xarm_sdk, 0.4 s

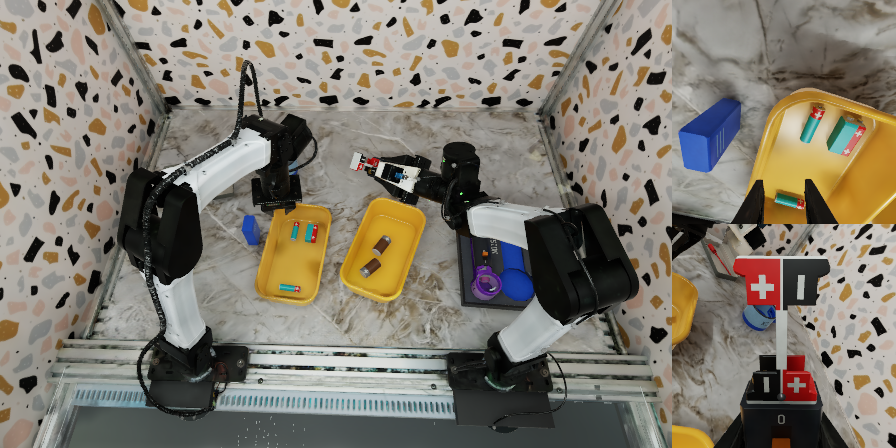R 392 -74 165, 55 79 -28, 74 -29 61, 44. L 319 159 108, 1 8 -100, 19 -98 -8, 27. Camera -136 0 842, 50 3 -87, 3 -100 -2
right.set_servo_cartesian([392.4, -74.3, 165.4, 115.0, -48.0, 126.2])
right.set_gripper_position(394)
left.set_servo_cartesian([318.7, 158.8, 108.2, -175.5, -1.6, 10.7])
left.set_gripper_position(246)

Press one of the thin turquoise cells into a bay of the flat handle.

right.set_servo_cartesian([392.2, -74.4, 165.3, 115.0, -48.0, 126.3])
right.set_gripper_position(269)
left.set_servo_cartesian([323.8, 128.8, 82.8, -173.7, -0.1, -7.2])
left.set_gripper_position(218)
